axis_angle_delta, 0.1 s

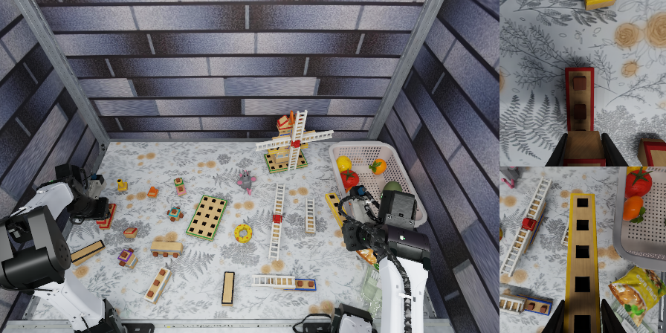R 216 -325 204, 56 10 -82, 17 -99 -1, 31. L 349 436 52, 26 0 -97, 3 -100 1, 31. Camera -120 -59 874, 64 0 -77, 0 -100 0

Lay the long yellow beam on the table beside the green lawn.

right position: 0.0 0.0 0.0; gripper: 0.0
left position: -0.1 0.2 0.0; rotation: 0.32 0.11 0.94 0.3; gripper: 0.0
